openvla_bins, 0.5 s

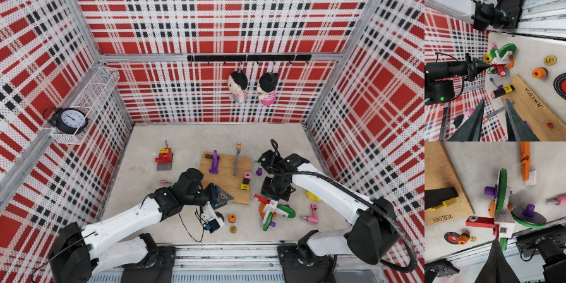R 244 232 775, 0 64 77, 91 31 -26, 0. L 53 220 697, 87 23 43, -46 67 58, 35. Camera 880, 0 -64 -77

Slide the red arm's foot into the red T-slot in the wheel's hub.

130 141 138 123 129 127 0 128 128 128 128 128 128 95
